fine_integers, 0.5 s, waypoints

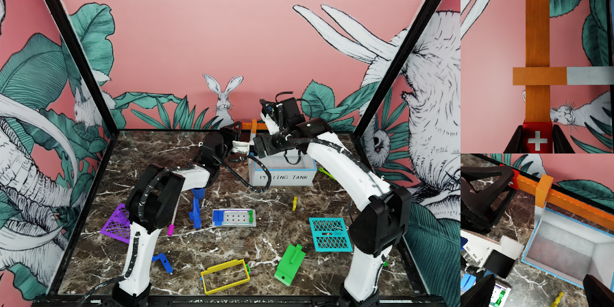R 443 -92 252, 58 21 -79, 39 -92 4, 93. L 555 8 216, 88 -48 1, 1 1 -100, 28. Camera -136 48 887, 64 -1 -76, 0 -100 1
44267,-9221,25219,-28238,-5972,-9783,9300,55468,837,21644,-9189,15594,-15616,2807

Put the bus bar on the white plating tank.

44285,-9224,25223,-28281,-5912,-9754,9300,54997,49,21537,-9053,15784,-15782,2660
